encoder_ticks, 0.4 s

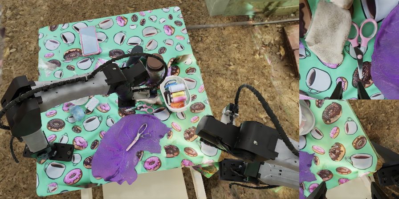R joints 69 67 59 -75 11 86, 100 -228 139, 22 3 -97, -28 -95 -10, 67. L joints -53 112 85 -56 2 28, 230 84 57, 5 -11 -99, -99 -15 -3, 24. Camera -17 -24 810, 33 4 -94, 10 -99 -1
2837,2815,2715,1197,2178,3024,67,1444,3319,3010,1409,2067,2368,24

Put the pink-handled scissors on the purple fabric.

2837,2815,2715,1197,2178,3024,67,1394,3371,3084,1390,2108,2433,24
